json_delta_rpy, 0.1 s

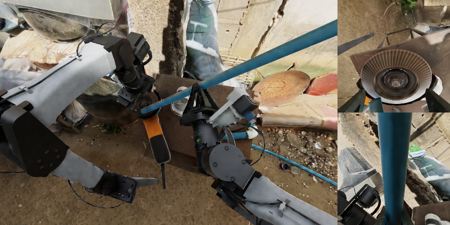R 299 43 282, 94 32 13, 31 -64 -71, 20. L 317 253 120, -1 0 -100, 95 -31 -1, 86. Camera 94 23 615, 35 21 -91, 25 -96 -13

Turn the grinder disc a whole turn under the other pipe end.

{"right": {"grip": 0.00}, "left": {"position": {"x": -0.5, "y": 0.6, "z": -4.3}, "rotation": {"roll": 0.0, "pitch": 0.2, "yaw": -0.1}}}
